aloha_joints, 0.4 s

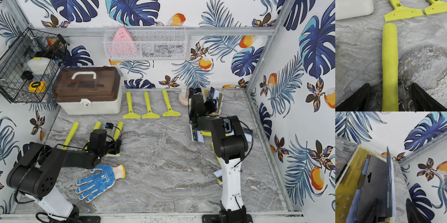R joints 12 127 77 26 48 -30, 566 -313 93, 75 -60 -29, -25 -65 72, 42. L joints -16 97 31 25 -2 -3, 377 203 14, 73 -16 -66, -21 -98 1, 65. Camera -128 -61 883, 62 -1 -78, -1 -100 0
[-0.281, 1.698, 0.549, 0.429, -0.042, -0.054, 0.70, 0.205, 2.210, 1.337, 0.452, 0.831, -0.519, 0.46]

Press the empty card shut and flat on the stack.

[-0.288, 1.595, 0.566, 0.293, -0.056, -0.058, 0.85, 0.191, 2.185, 1.501, 0.147, 0.737, -0.301, 0.50]
